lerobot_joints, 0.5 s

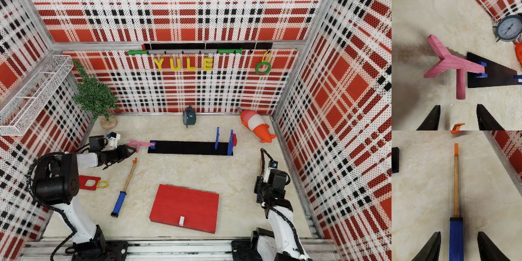R joints -16 52 18 -11 0 0, 257 -376 75, 70 -19 -69, -26 -96 0, 45. L joints 9 109 55 3 39 -16, 436 270 50, 58 -55 -60, -3 -75 66, 46. Camera -124 -61 882, 65 -1 -76, -1 -100 0
{"right_j1.pos": -15.7, "right_j2.pos": 51.9, "right_j3.pos": 18.2, "right_j4.pos": -11.0, "right_j5.pos": -0.4, "right_j6.pos": -0.1, "right_grip.pos": 51, "left_j1.pos": 9.4, "left_j2.pos": 109.1, "left_j3.pos": 54.7, "left_j4.pos": 2.7, "left_j5.pos": 39.5, "left_j6.pos": -16.4, "left_grip.pos": 53}

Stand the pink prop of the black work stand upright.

{"right_j1.pos": -15.7, "right_j2.pos": 51.9, "right_j3.pos": 18.2, "right_j4.pos": -11.0, "right_j5.pos": -0.4, "right_j6.pos": -0.1, "right_grip.pos": 51, "left_j1.pos": 6.1, "left_j2.pos": 113.7, "left_j3.pos": 56.8, "left_j4.pos": 8.9, "left_j5.pos": 36.4, "left_j6.pos": -20.3, "left_grip.pos": 51}
